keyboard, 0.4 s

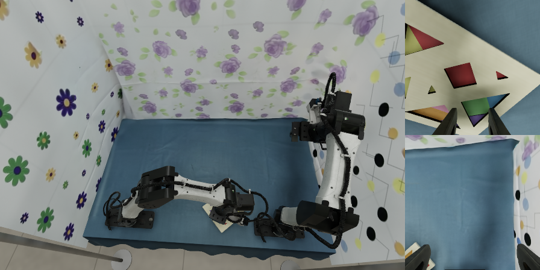R 374 652 432, 3 89 45, 100 1 -8, 94. L 67 941 225, -6 100 3, -42 0 -91, 34. Camera 967, 0 83 55, 100 0 0

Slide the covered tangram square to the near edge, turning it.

L> a2 f8 w8 k1 q7
